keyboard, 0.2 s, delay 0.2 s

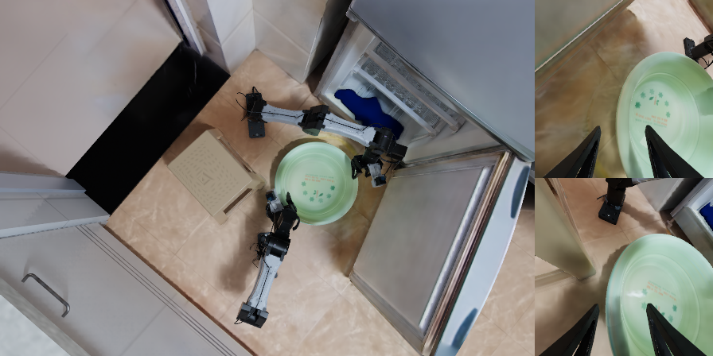R 63 1394 -11, 2 69 73, 91 -32 27, 61. L 383 1391 77, -16 77 -62, -94 -31 -13, 60. Camera 1529, 1 100 5, 100 -1 0

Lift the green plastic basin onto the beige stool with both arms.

R> d1 f1 s1 x1 L> a1
